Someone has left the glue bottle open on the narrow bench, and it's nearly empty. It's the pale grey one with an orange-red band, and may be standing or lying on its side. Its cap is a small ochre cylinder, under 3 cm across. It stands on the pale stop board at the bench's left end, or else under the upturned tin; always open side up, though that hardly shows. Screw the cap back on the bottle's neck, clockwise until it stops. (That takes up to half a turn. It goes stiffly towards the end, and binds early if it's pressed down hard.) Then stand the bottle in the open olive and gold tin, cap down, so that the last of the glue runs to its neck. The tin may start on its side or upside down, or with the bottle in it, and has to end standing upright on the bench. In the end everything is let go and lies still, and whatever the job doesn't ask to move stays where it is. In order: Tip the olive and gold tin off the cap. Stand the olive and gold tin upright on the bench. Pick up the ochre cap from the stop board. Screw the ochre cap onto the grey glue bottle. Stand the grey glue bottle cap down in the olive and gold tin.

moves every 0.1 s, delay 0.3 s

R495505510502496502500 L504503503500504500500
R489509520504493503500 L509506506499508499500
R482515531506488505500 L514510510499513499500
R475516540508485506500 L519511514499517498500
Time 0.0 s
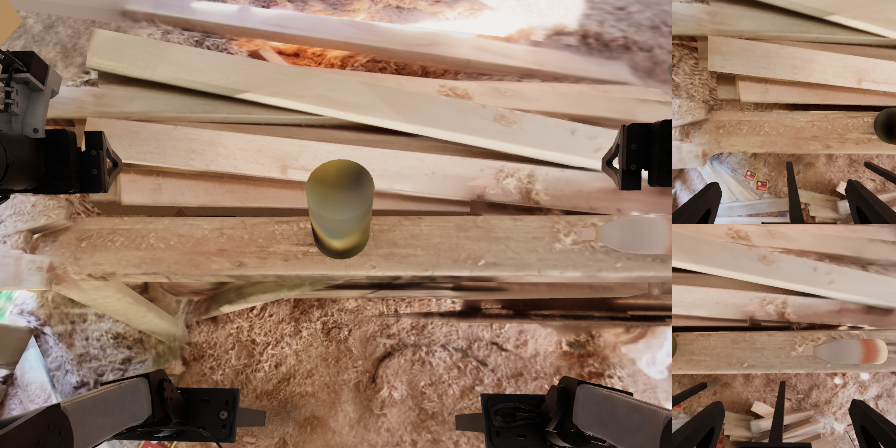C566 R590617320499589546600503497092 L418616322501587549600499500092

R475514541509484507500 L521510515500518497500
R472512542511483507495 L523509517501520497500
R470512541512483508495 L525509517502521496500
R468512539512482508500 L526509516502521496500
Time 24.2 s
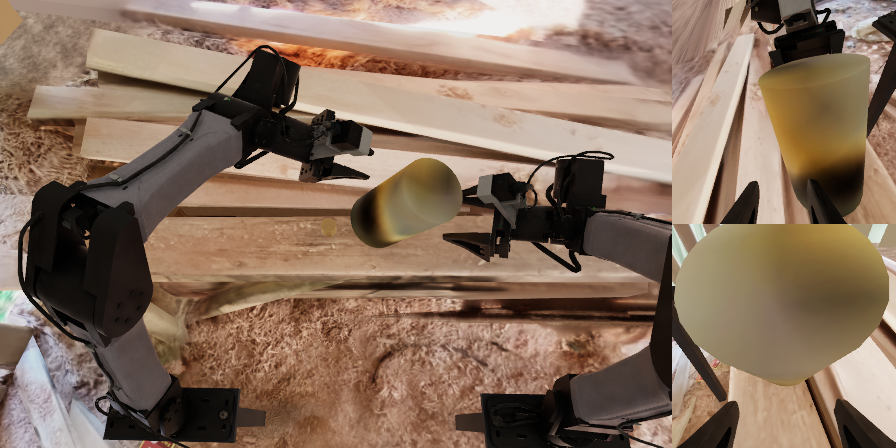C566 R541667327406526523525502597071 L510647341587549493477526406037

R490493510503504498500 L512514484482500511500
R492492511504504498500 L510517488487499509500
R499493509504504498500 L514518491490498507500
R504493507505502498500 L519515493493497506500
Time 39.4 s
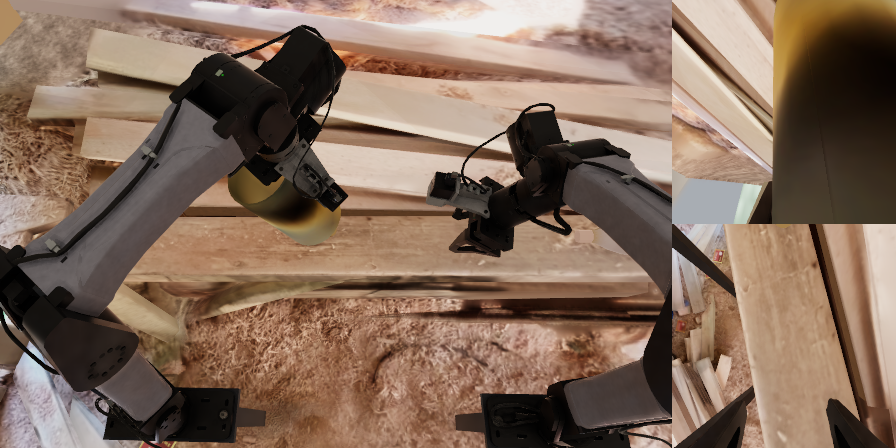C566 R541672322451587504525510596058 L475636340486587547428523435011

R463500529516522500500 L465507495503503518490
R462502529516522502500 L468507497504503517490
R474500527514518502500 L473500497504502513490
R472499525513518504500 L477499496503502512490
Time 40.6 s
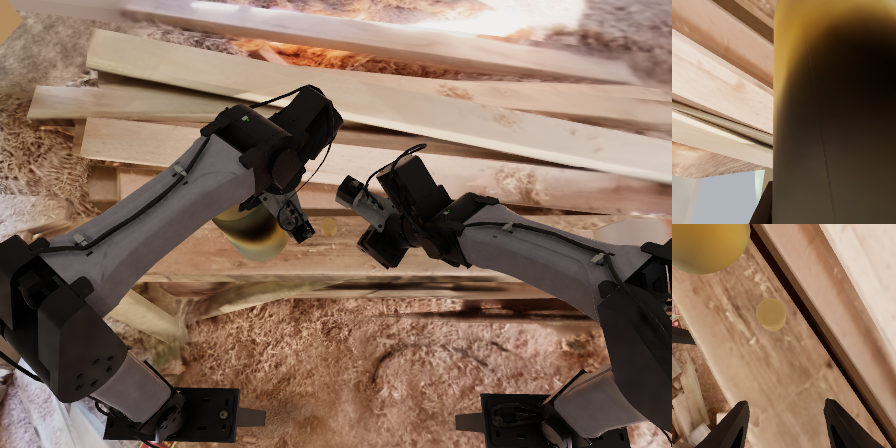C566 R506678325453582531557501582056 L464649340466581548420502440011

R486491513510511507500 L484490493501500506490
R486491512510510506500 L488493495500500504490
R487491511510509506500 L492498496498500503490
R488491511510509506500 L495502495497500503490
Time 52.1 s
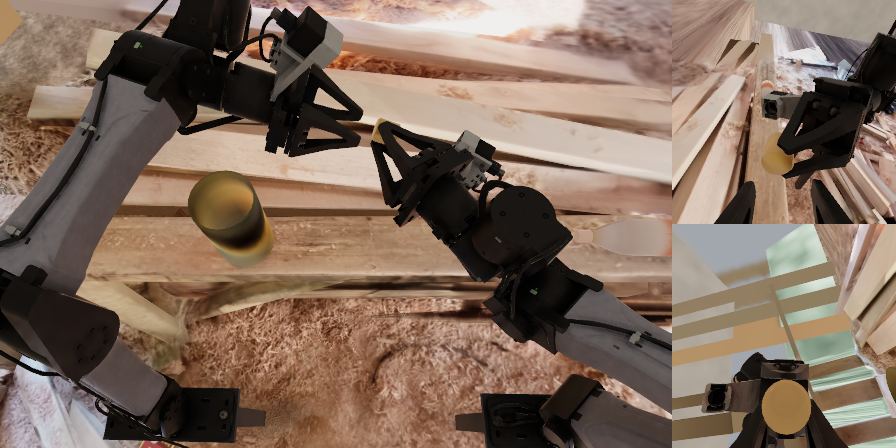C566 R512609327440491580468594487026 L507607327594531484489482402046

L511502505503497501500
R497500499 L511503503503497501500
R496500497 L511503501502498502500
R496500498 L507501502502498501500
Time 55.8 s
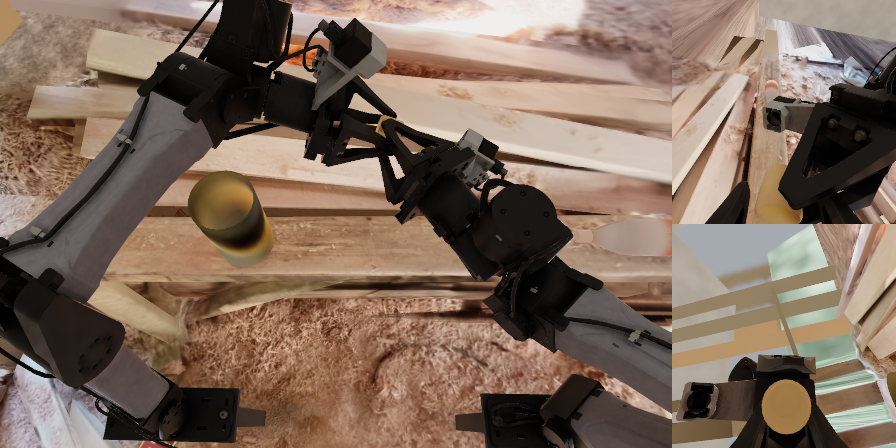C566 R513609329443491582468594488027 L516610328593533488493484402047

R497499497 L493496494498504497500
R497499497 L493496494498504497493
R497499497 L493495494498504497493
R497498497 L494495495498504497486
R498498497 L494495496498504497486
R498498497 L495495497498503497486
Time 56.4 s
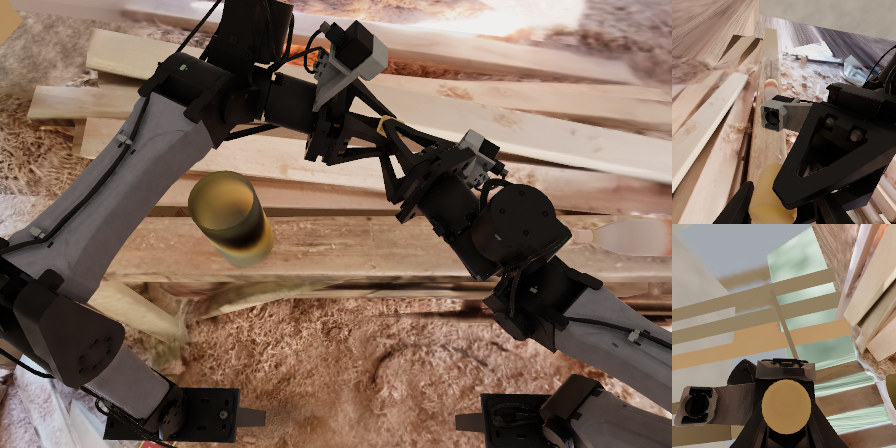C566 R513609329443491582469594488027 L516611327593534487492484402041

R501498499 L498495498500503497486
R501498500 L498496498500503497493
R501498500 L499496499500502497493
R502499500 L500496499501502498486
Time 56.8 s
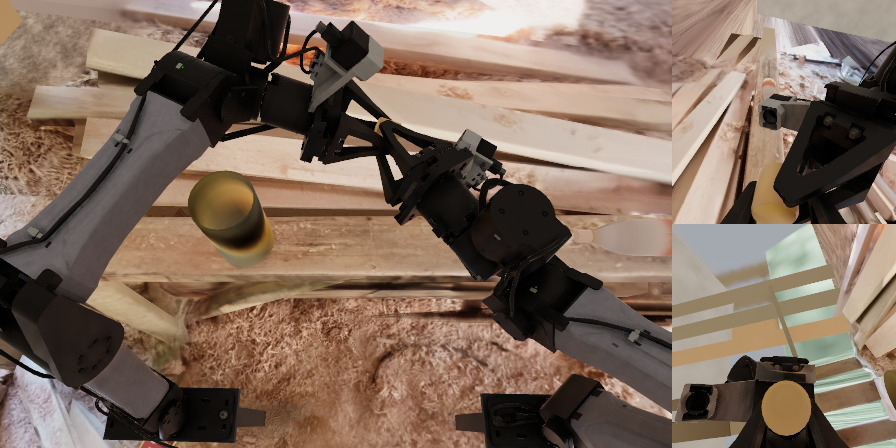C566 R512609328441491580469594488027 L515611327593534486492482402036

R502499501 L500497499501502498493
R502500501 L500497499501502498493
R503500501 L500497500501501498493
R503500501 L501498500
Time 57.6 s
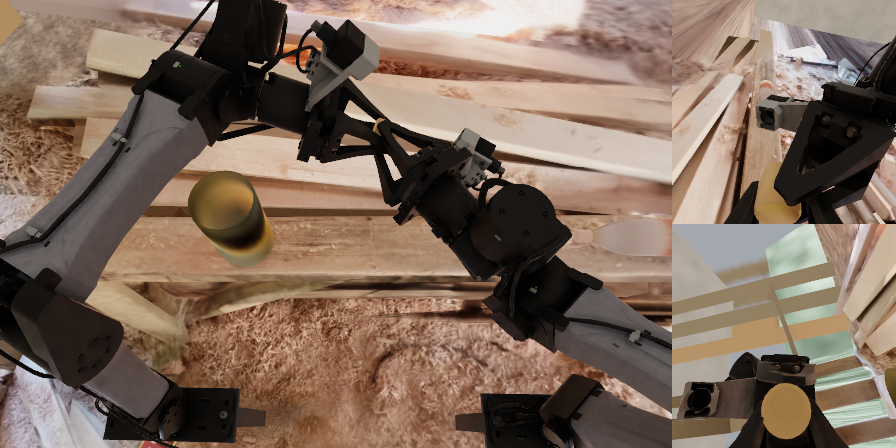C566 R511608328440491580470595488027 L514610326593532485490482402033

R503502502
R503502502
R502503502
R502503502
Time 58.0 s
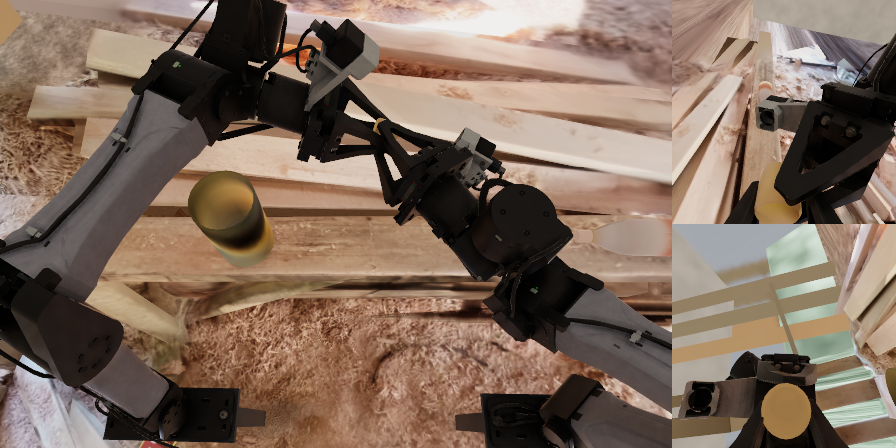C566 R511608328440490580469595488027 L514610326594531484489482402033

R502503502 L499500501501500500506
R502503502 L498500502
R501503501 L497500502
R500503500 L496499502
R500503500 L496499502
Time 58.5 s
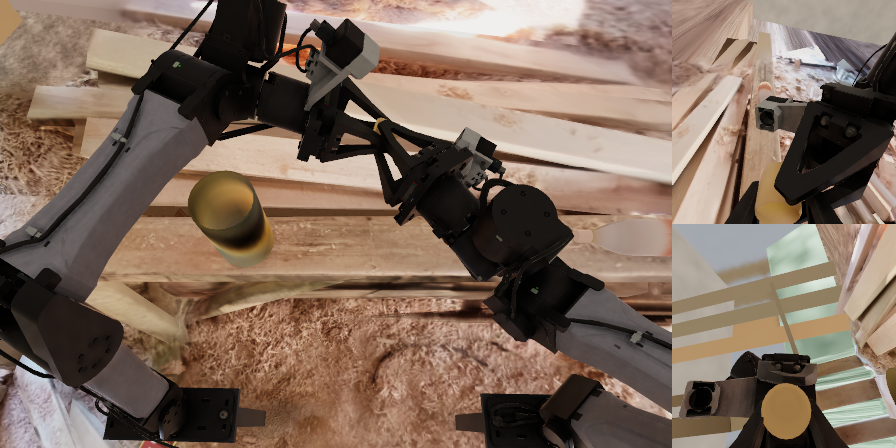C566 R511608328440490580469595489027 L514609326594531484489482402033

R500503500 L496499502
R500503501 L496499502
R500503500 L496499502
R501503501 L496499502
R500503501 L496499502
R500503501 L496500502
R500503500 L498501499499500501506
R500501500502500497490 L501503497497500502500
R499501500502500497490 L502503497496499503500
R499501500502500496490 L502503497496499503506
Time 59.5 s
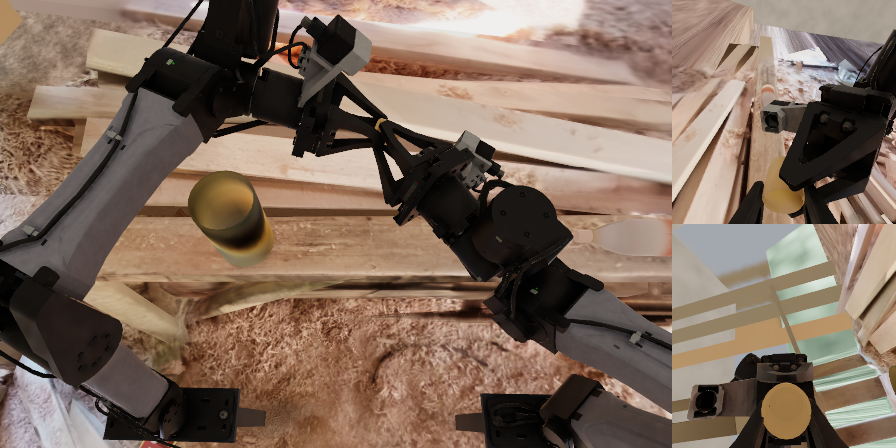C566 R512608328441490580466593486027 L513608327594530485488486402028

R499501500502500496490 L502503497496499503500
R499502500502500496490 L502504497496499502500
R499502500501500497490 L502504497496500502500
L502504498496500502500
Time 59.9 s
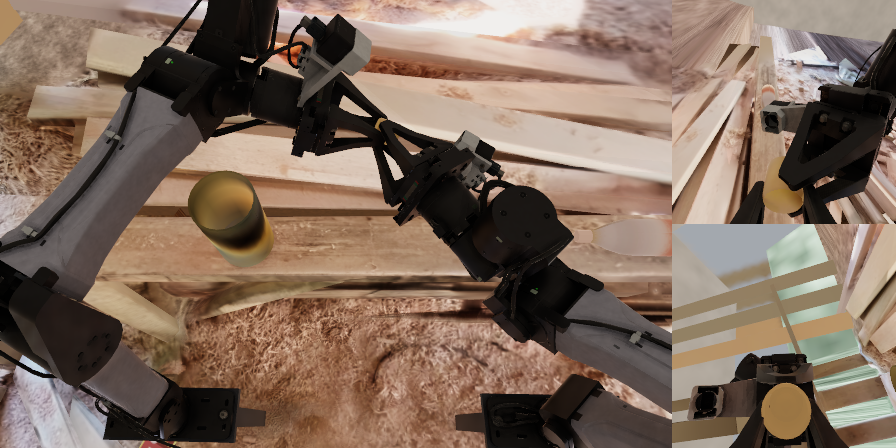C566 R512608328441490580466593487027 L513608327594530485489486402028

L502503498496500501500
L502504498496500501500
R500502501 L501504498496500501500
R500502501 L501504498496500501500
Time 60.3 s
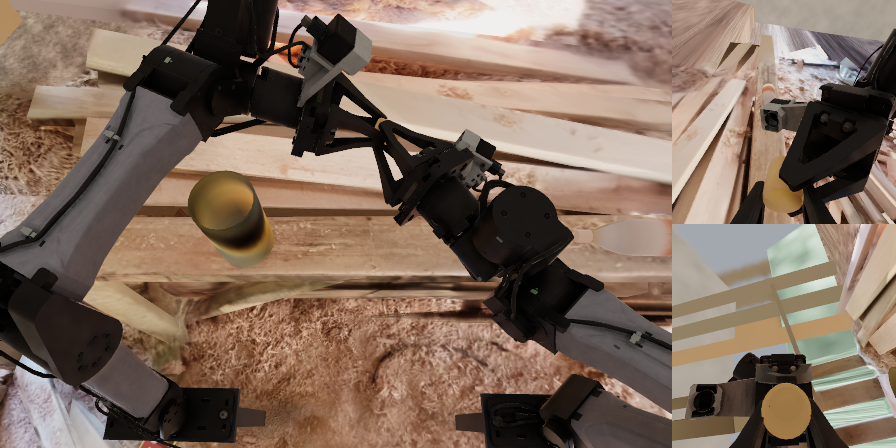C566 R512608328441490580467594488027 L513608327594531485489486402028

R500502501 L501504498496500501514
R499502500 L501504499496500501506
L501503498
L500501498
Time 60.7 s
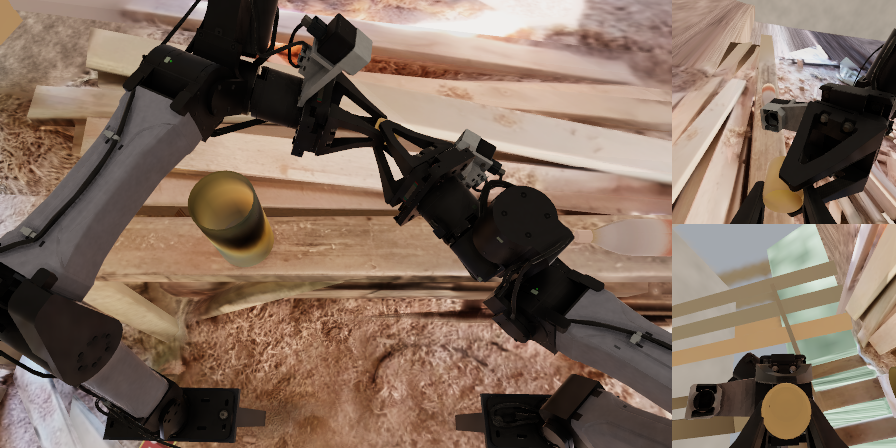C566 R512608328441490580469594488027 L512608328594531486490485402032

L501500499502502498500
L501500499502502498500
L501500499502502498500
L502499499502502498500
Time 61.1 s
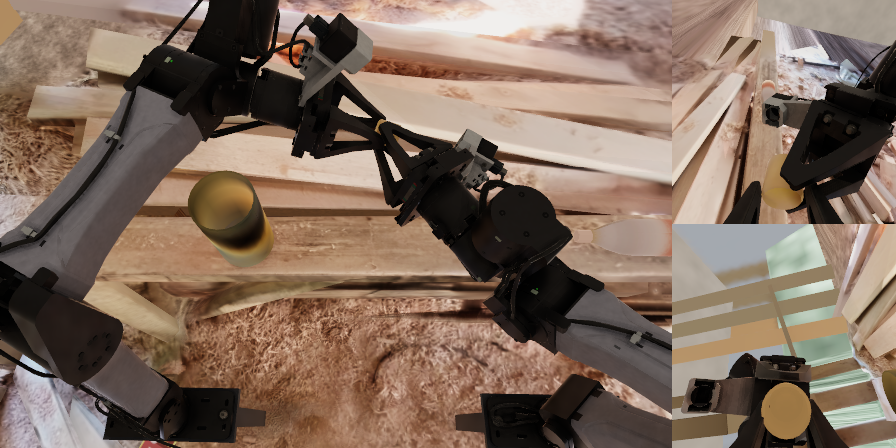C566 R512609328441491580471595488027 L512609327594532486492481402034

L503498500502502498500
L503498500
L503498500
R500498500 L502498500502501499493
R500498500 L502498500502501499493
R499497500 L502498500503501499486
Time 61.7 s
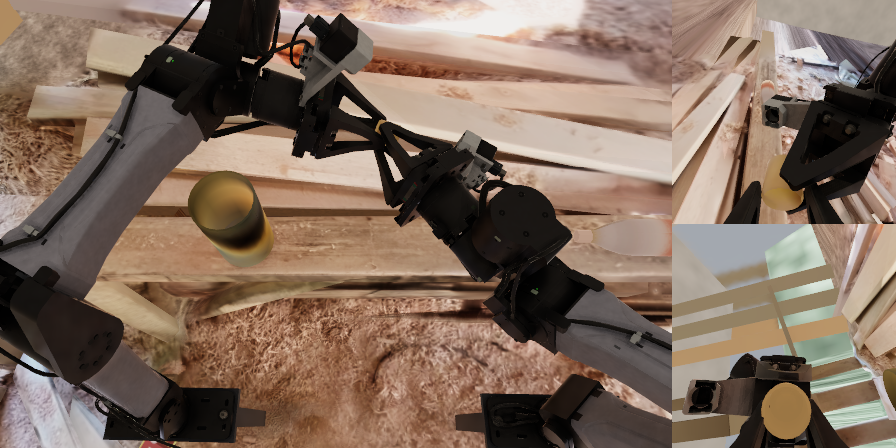C566 R512609328441492580469594487027 L512609327594532485491480402034

R499497500 L502497499502501499486
R499498500 L502497499502501499486
R499497500 L502497499502501499493
R499498499 L501497499502501499493
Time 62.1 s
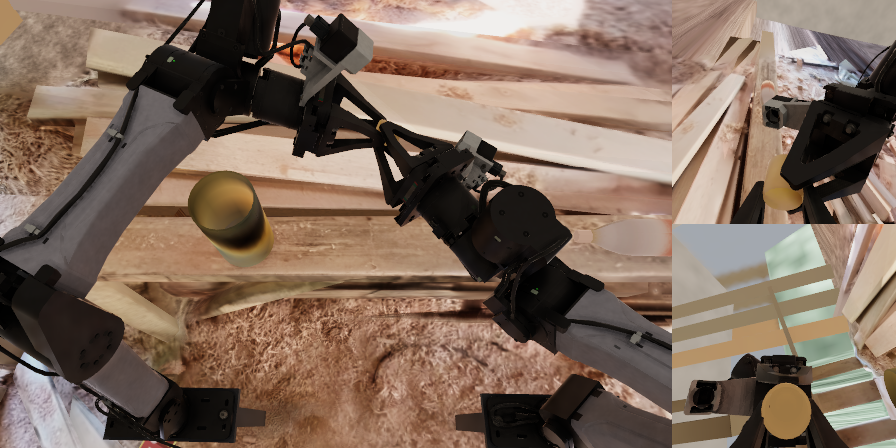C566 R512609328441492581469594487027 L513609328594532485491481402027

R499498499 L501497499502501499493
R499498500 L501497499
R499498500 L501497499
R499498500 L501497499
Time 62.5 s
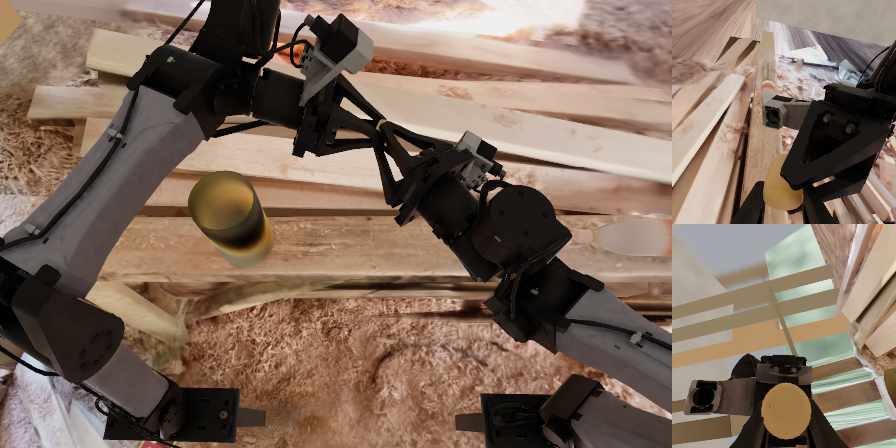C566 R512609328441492581469594487027 L513609328594532485491481402027

R499498500 L501498500
R499498500 L501498499
L501498499
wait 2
L501499499500500500514
L501499499500500500507
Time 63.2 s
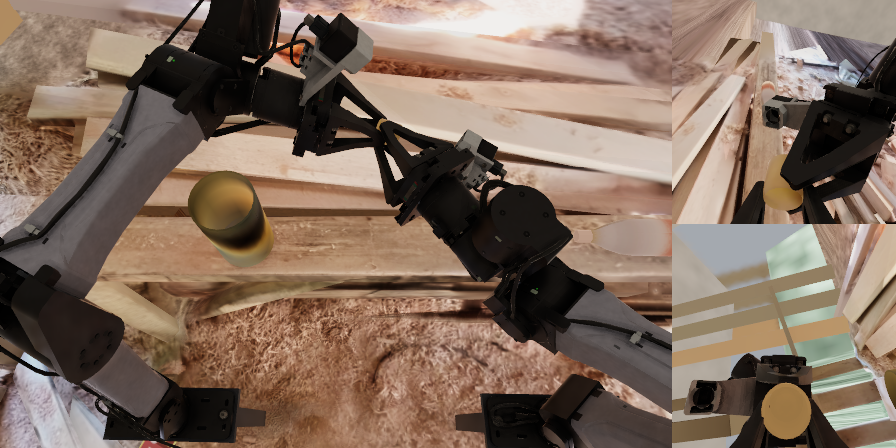C566 R512609328441491581469594488027 L513609328594532485491482402027

hold
hold
hold
hold
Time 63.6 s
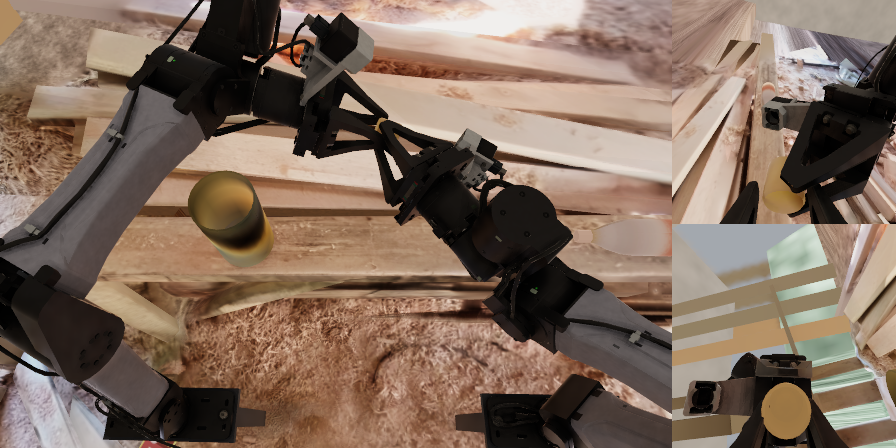C566 R512609328441490580469594488027 L513609328594531485490484402034

hold
L502502500
L504503499
L504503499
L504503499
L503504499499499501493
L503504499499499501493
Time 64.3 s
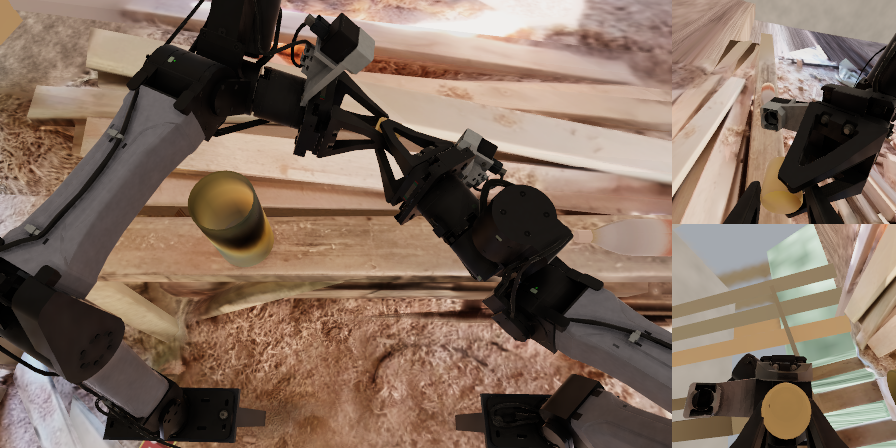C566 R512608328441490580468594488027 L513608328594531485490484402034

R499501499 L503504499499499501486
R499502499 L502505498498500501486
R499503499 L502505498497500501486
R499503499 L502505498497500501493
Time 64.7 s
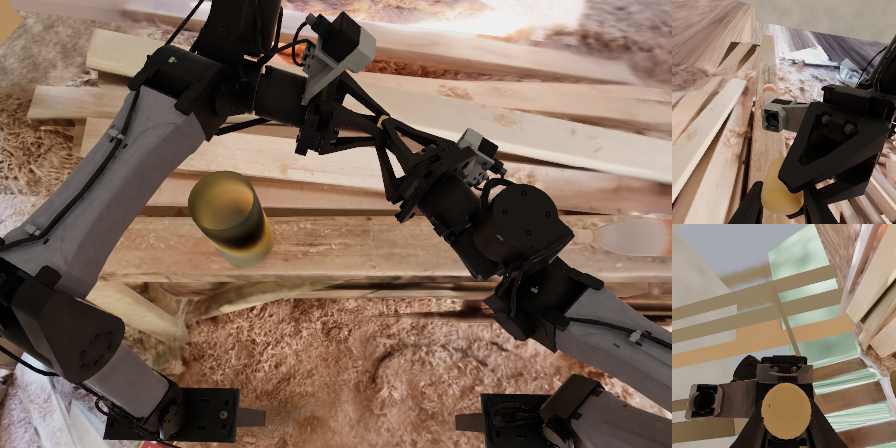C566 R512608328442490581467594488027 L514608328594531486490485402029

R499503499 L501505498497500501493
R499503498 L501504497497500501493
R498502498 L501504497497500501490
R499502498 L501504497497500501490
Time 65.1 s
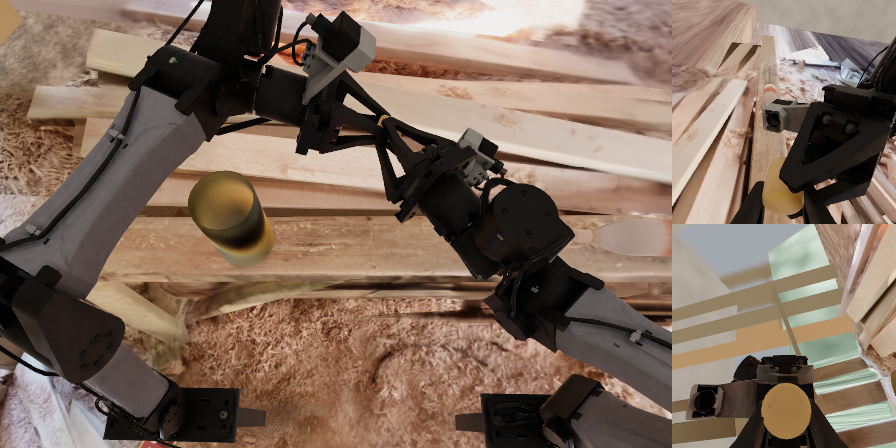C566 R513608329442490581467593488027 L514608328594531486490486402028

R499502498 L501504497497500501490
R498502498 L501504497497500501490
R498502498 L501504497497500502490
R498501498 L501504497497500502490
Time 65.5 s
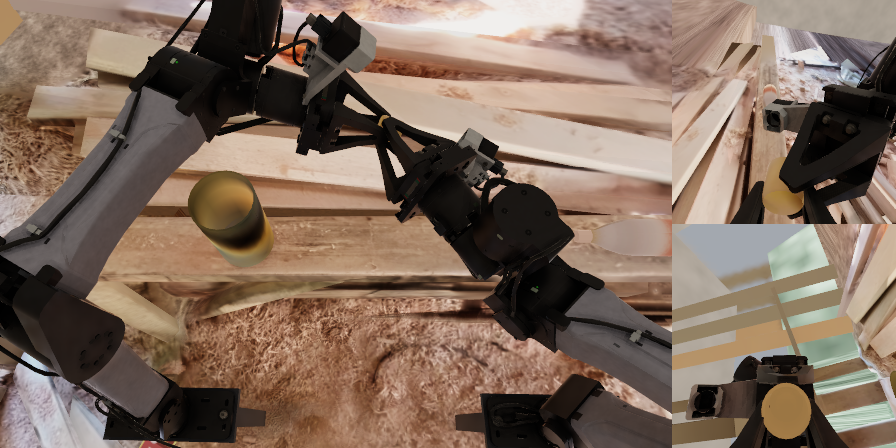C566 R513608329442490581467594488027 L514608328594530486490485402028

R498501498 L501503497
R498501498 L501503497497500502490
R498501498 L501503497
R498502498 L501504497497500502490
R498501498 L501503497
R498501498 L501503497
R498501498 L501503497
R498501498 L501503497
R498502498 L501503497
R498502498 L501503497
R498502498 L501503497
R498501498501499498514 L501503497
R498502498 L501503497
R498501498 L501503497
R500500499500500500489 L495503503
R501500500500500501488 L494502506
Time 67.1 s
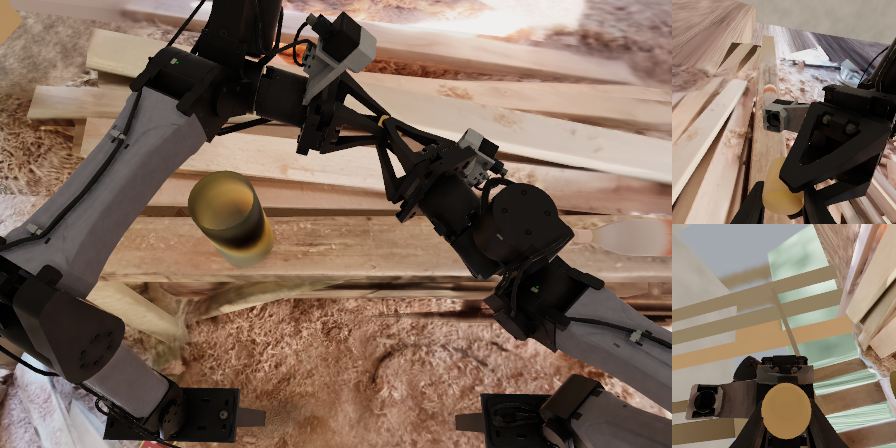C566 R512608328442491581468594488033 L515609327594530485489484402028

R501500499500500501492 L495500506
L495499506
L497499505
L497499504
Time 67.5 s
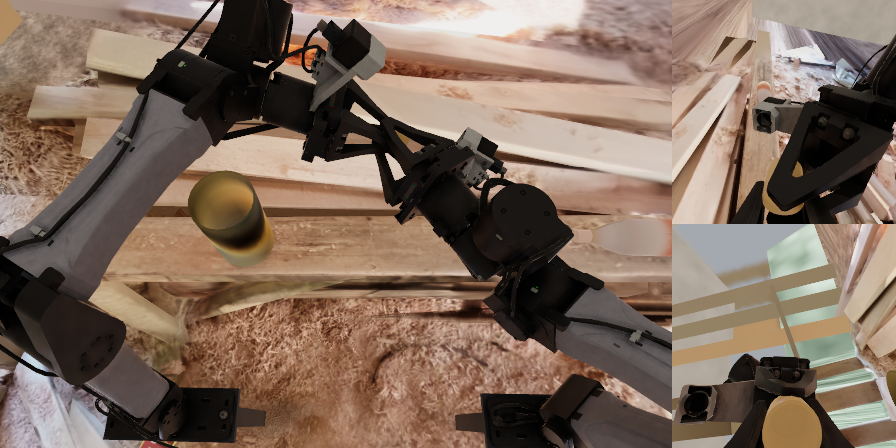C566 R512608328441491580469594488031 L515610326593532483489481402028

R500501500499500500514 L497499504
R500501500499500500512 L497499504
R501500500500501501508 L498499503
R504498502
R504497502
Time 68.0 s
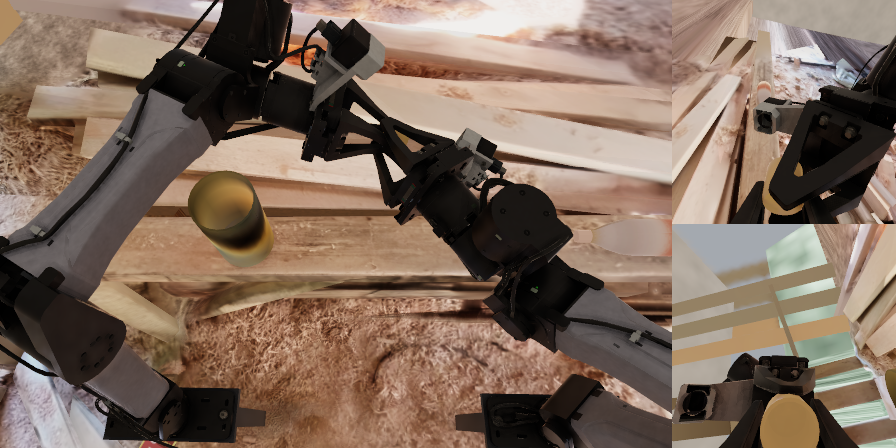C566 R511609328440491580470594487039 L515610326593532484490481402028

R504497502
R505497500501502502506
R506497498501502502506
R513497490 L497499500
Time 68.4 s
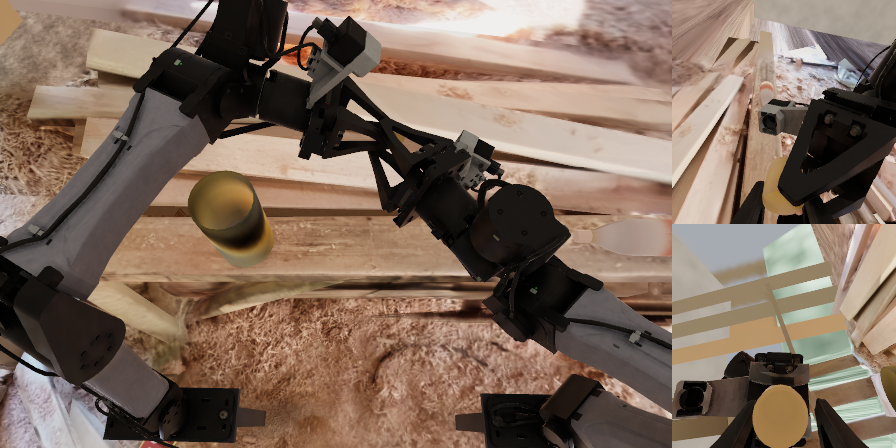C566 R511610328440492579470595487043 L514609327594532485490482402028

R519497483501502501500 L493497500
R527501482500504498500 L489497500497498501490
R531506487499506494500 L485500500492496503490
R532517505496509487507 L489506497486492506490
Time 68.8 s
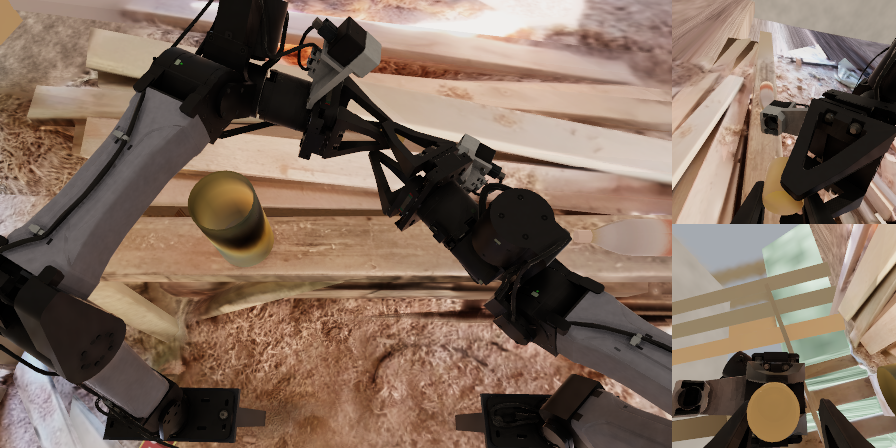C566 R512611326440492579470595487049 L514609327594532484490483402028

R533527520493512481507 L493508493481490508490
R534532531491513477509 L498511490478487509490
R533529531490511477505 L500514488476485511490
R524517524493507482500 L500512489481487509490
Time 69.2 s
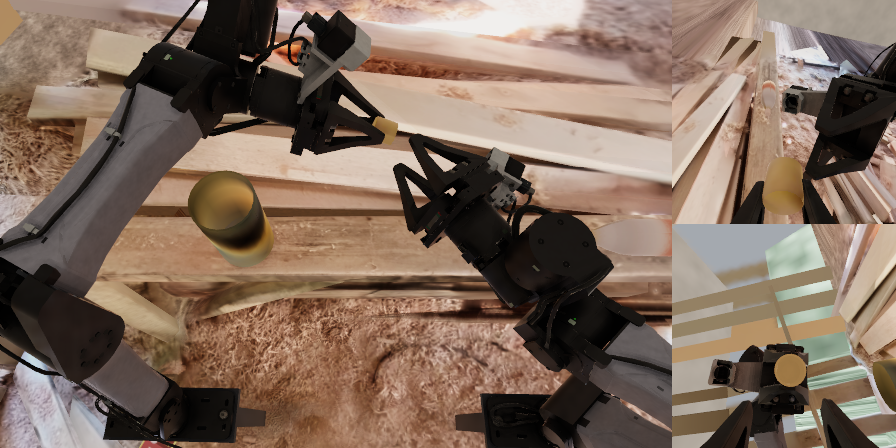C566 R522612323444496583475596488055 L512609328594532486494477403028

R523512520493505483505 L503508490483487508490
R525513519493505483505 L503508491483485507490
R525510518494505484500 L502507492485486506490
R528513517492505484506 L502507492486486506490
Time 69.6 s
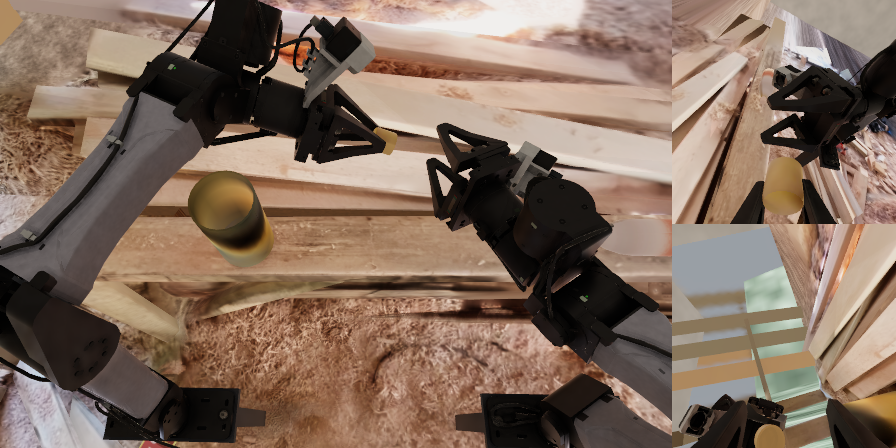C566 R531622332455514588491598480061 L512613327592538489506458410028

R530514516491504484506 L503506493486485505490
R530511515491504486500 L502506493487485505490
R532513513490503486505 L502506493486485504490
R534514511489503486505 L502504495486484504490
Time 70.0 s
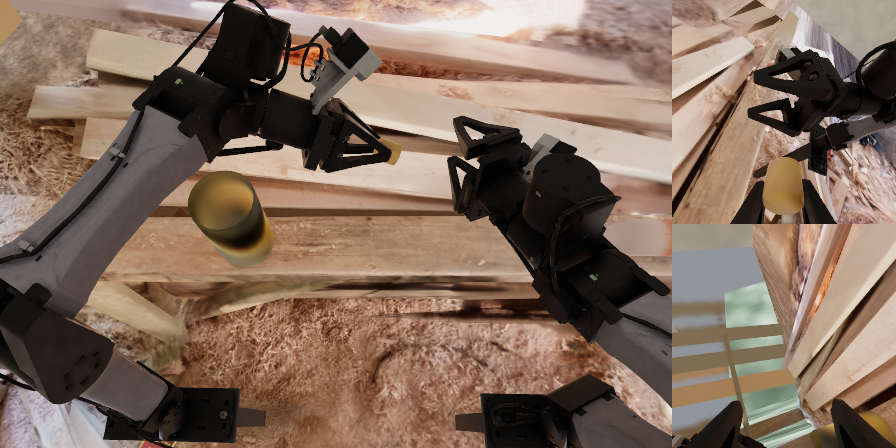C566 R541627338465528589504596472069 L514616325591542492518445419027

R533514509489503487500 L501504495487484503490
R535514506488503487506 L501504494487484503490
R537515504486502488506 L501504494487483503490
R538513503486502489500 L501503495488483502490
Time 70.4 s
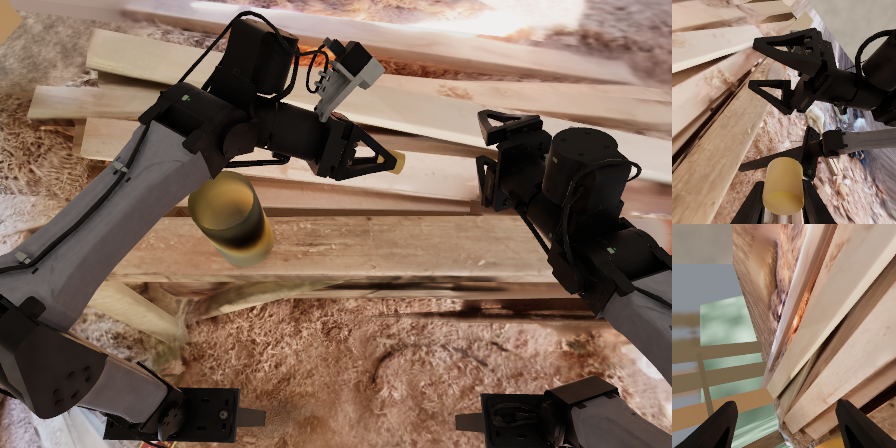C566 R552633342475541588513591461073 L515619323589545496530435430027

R539514500485502490507 L501503496488483501490
R538516496484501490507 L500503496488483501490
R539516494484501491500 L500503497488483501490
R540515494483501493500 L500502497488482500490
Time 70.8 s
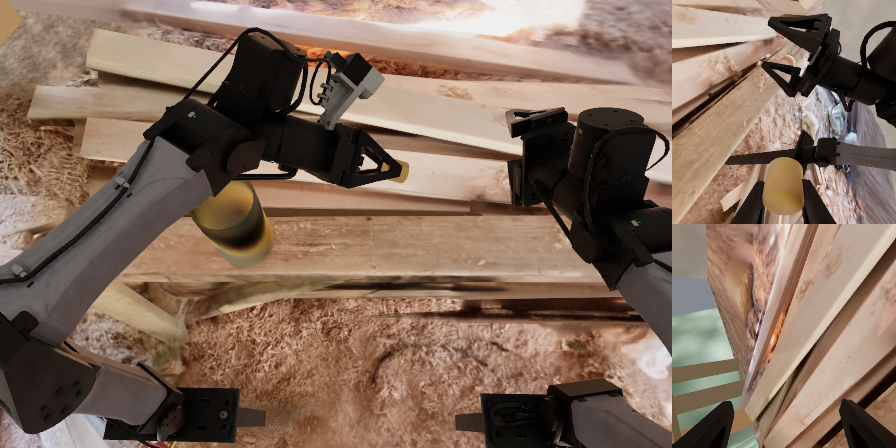C566 R563637344484552584519585450080 L516621322588547500539428443027

R540515493483501494500 L499502497488482499490
R540514494482501495500 L499502497489482499490
R540514494482500497505 L499500497489482498490
R541513495482500498505 L499500498489482498490
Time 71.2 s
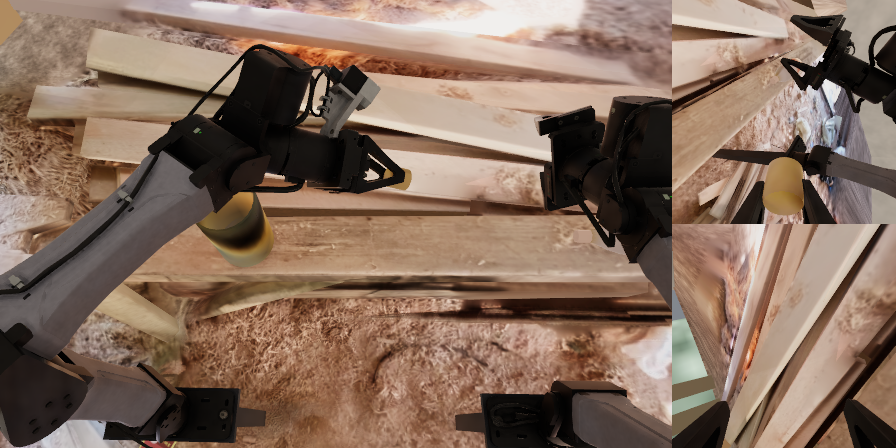C566 R578644344493567574522573436085 L517624320587550505547421461027

R542513495482500499500 L499500498489482498490
R527509494486498500500 L498498499493485498490
R526510492486498502500 L498498499493485497490
R529510490486498503500 L497499499493484497490
